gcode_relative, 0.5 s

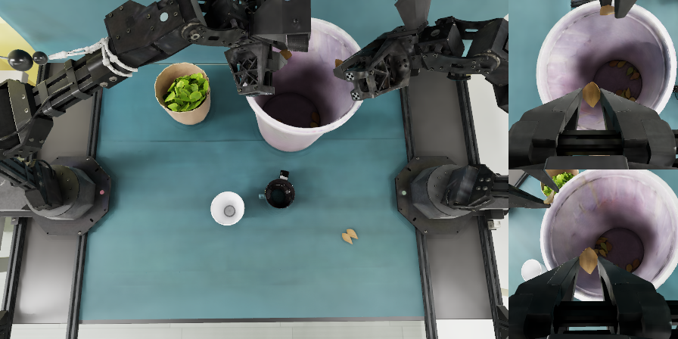R 163 -148 364, 30 59 -75, 67 -69 -27, 18. L 188 -48 364, 23 -62 -75, -96 -1 -28, 17. Camera -117 5 848, 22 -1 -98, 0 -100 1

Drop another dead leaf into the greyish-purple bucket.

T1 G91 G1 X-0.8 Y0.2 Z-0.7 A0.0 B0.0 C0.0 S0.0
T2 G91 G1 X-0.2 Y-0.2 Z-0.8 A0.0 B0.0 C0.0 S0.0
